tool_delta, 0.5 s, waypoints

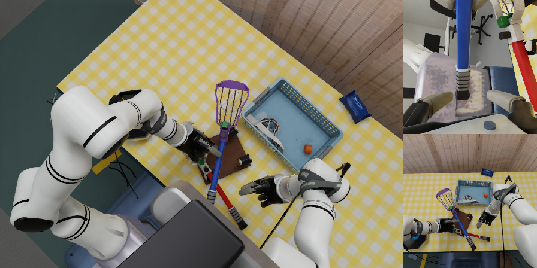R 117 905 50, -96 27 -8, 24 94 22, 42, tips -10 69 129, -9 133 136, -15 89 80, -33 88 75, -52 93 72. L 54 888 150, 85 5 -52, 10 96 25, 20, tips -7 80 128, -5 125 136, 5 90 80, 22 91 75, 41 97 72. Camera 1110, 0 97 23, 100 0 0

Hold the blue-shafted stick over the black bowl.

R524494534511533504499t500501500i500499500r500500500 L504501495499499499480t500499500i500500500
